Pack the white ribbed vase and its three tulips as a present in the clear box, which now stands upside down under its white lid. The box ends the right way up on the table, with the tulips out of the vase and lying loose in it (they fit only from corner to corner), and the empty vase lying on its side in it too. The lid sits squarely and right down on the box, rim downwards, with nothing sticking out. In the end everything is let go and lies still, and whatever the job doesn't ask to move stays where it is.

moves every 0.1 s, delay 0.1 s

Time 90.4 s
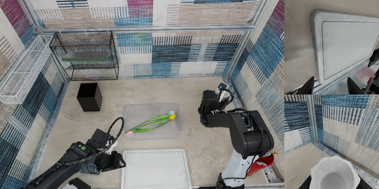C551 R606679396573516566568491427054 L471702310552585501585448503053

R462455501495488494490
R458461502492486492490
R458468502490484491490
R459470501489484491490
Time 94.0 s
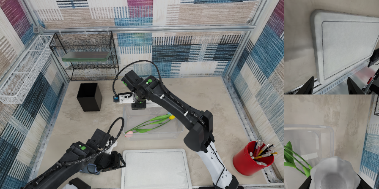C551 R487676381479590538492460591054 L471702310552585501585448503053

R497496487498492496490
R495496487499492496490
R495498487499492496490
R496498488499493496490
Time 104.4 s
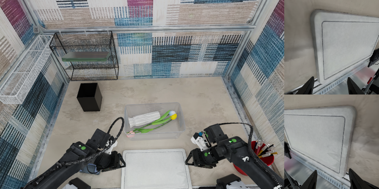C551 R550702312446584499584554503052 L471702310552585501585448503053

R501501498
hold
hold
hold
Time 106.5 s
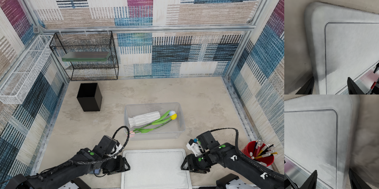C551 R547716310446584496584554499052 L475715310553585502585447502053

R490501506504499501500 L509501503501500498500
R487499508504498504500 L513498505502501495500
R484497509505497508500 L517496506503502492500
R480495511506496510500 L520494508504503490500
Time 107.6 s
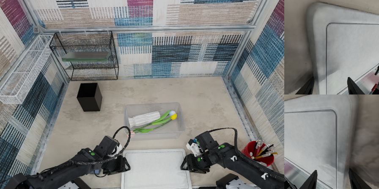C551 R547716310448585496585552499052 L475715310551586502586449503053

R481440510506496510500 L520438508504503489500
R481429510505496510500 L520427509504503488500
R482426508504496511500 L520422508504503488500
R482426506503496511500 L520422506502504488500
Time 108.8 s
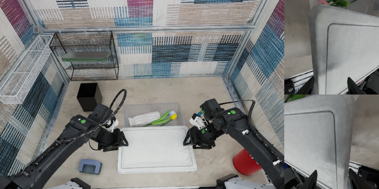C551 R547680326450586496587550496052 L475679325550587503587450507053

R481483546505493512500 L520482542504507488500
R481484547505493512500 L520484543504507488500
R480484547506493512500 L520484543504506487500
R480484546506493512500 L520483543504506487500
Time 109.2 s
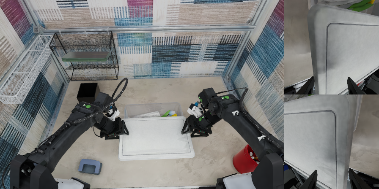C551 R547680340450586495587550497052 L475679338549587503587451507053

R480485546505494512500 L520484543503506487500
R480485547504494512500 L521484543503506487500
R479486545503494512500 L521485541502506488500
R479489544503494512500 L521487540502506488500
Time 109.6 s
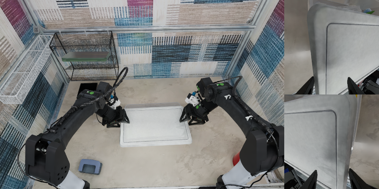C551 R547680357450586496587550499052 L475678355549587504587450507053

R479491539502494512500 L521489537501506488500
R479491531502494512500 L521490529501506488500
R479496522501494512500 L521496520501505488500
R479499515501494511500 L521500513501505488500
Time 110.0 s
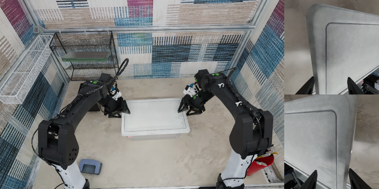C551 R547681368449586496586551501052 L475679366549587504587450506053

R479498510501495511500 L521499509501505488500
R479500507502495511500 L521501508501505488500
R480500506503496511500 L520501506502505488500
R480501505503496511500 L520502505502505488500
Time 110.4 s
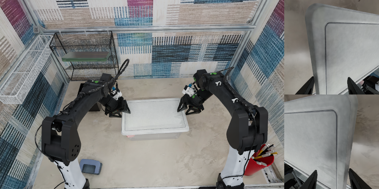C551 R547684370450586495586551501052 L475682367549587503587451507053

R480504503502496511500 L520503502501505488500
R480501502502496511500 L520502501501505489500
R481500503502496510500 L518502501501504489500
R483500504502496509500 L517503501500504490500
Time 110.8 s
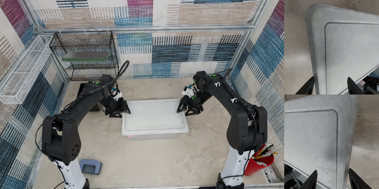C551 R547686370449586495586551501052 L475684368550587504586450506053

R485501504502496509500 L515504501500503491500
R485501503502496508500 L515501501500503491500
R485500502501497508500 L515500501500503491500
R485498502501497508500 L515499500500503491500
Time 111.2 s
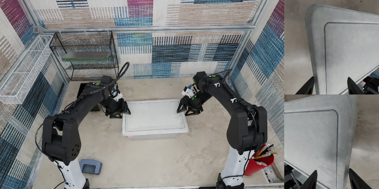C551 R547687371449586496586551501052 L475686368550587504586450506053

R484498502501497508500 L515498500500503491500
R484498502501497508500 L515498500500503491500
R484498502501497508500 L515497500500503492500
R485497501501497508500 L514496500500503492500
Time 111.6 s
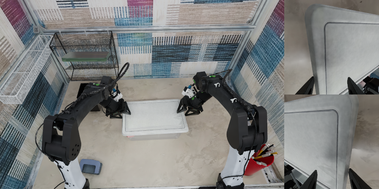C551 R547688371449586496586551502052 L475687369550586505586450506053

R485496500501497508500 L514495499499503492500
R486495499501497508500 L514494498500503492500
R486494499500497508500 L514492498500503492500
R486494499500498508500 L514492497500503492500
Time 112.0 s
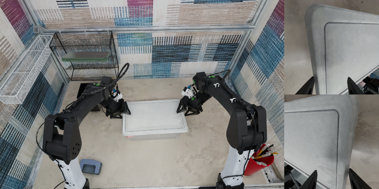C551 R547689371449586496586551503052 L475687369550586504586449506053

R486493499500498508500 L514491497500503492500
R486493499500498508500 L514492497500503492500
R486493499500498508500 L514492497500503493500
R487493498501498508500 L515492497501504493500
R488494496501498508500 L515493496502504493500
R488494495502499508500 L516494496502504493500
R489492495503499508500 L516494495503504493500
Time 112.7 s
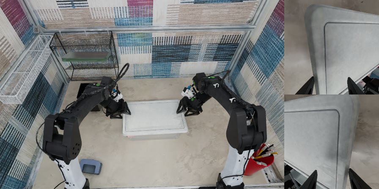C551 R547690371449586496586551503052 L475688369551586504586449506053

R489491496504499508500 L516493496503504493500
R488493496503499507500 L516494495503504494500
R488496496502499507500 L515495495503504494500
R487498496501499507500 L515497494502504494500
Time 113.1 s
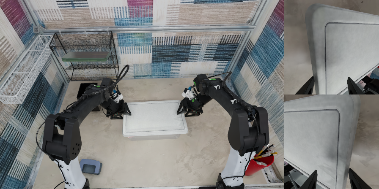C551 R547690371448586499585552504052 L475689369552586505585448505053

R487498496500498507500 L515497494501504494500
R487498497499498506500 L515497494501504494500
R493502497499499503500 L509499495501502497500
R499505498499500499500 L503502497501501500500
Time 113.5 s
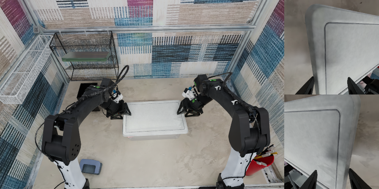C551 R547690371448585500585552504052 L475689369552585507585448504053

R504505498 L498501497500501501500
R510504498499501498500 L493500496
R514494498 L488490496
R518483499 L484479496
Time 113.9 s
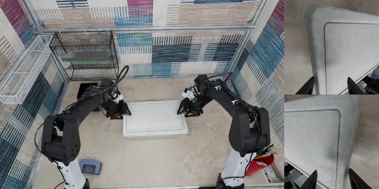C551 R548690371447585500585553504052 L475689369553584507584446502053

R521468499 L479465495
R524455500500501496500 L475453497500498505500
R525468498499501494500 L472465496499497507500
R524487493496502493500 L473483491497496509500
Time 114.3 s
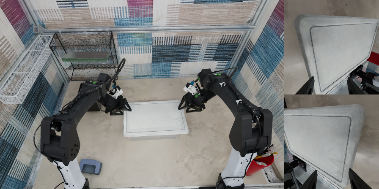C551 R548677373443582503582557508052 L476677371559580508581441498053

R520503489494502492500 L476498487495496510500
R519506491495502491500 L478501489496496510500
R518506495496502491500 L478500492498496510500
R518506496497502491500 L479500493499496510500
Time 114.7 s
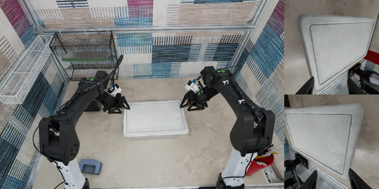C551 R549677371442582500582557507052 L475676369559581505581441500053

R518506499498502492500 L480499495499497509500
R515505501500502492500 L483500497500497508500
R511503502500501494500 L487502499500498507500
R506502502501500496500 L492502501501499505500
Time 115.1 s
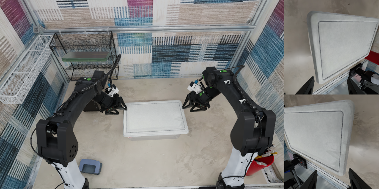C551 R553678370447585499585553504052 L471676368554584506584445503053

R503501501 L496501502501500503500
L499500503
L500499503
L501499502
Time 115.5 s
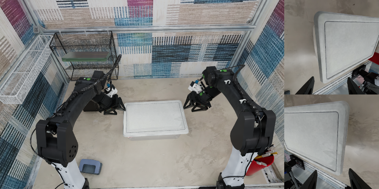C551 R554678371449586499586551505052 L469676368552585506585448503053

L501499502
hold
hold
hold
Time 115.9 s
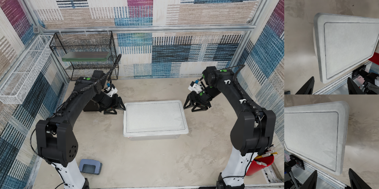C551 R554678371449586499586551505052 L469676368552585507585448502053

hold
hold
hold
hold
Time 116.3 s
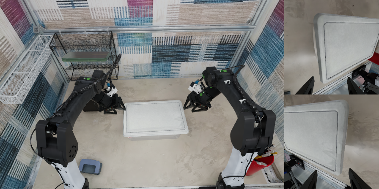C551 R554678370449586499586551504052 L469676368552585507585448502053

hold
R499498500
R499498500
R499498500
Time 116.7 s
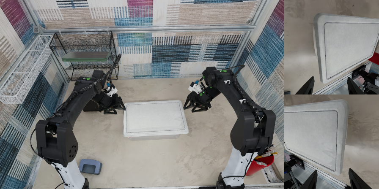C551 R554678370449586499586551504052 L469676368552585507585448502053

R499498500
hold
hold
hold
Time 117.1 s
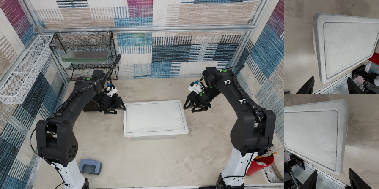C551 R554678370448586498586552504052 L470676368552585506585448502053

hold
hold
hold
hold
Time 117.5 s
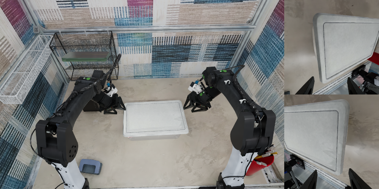C551 R553678370448586498586552504052 L470676368552585506585448502053

done
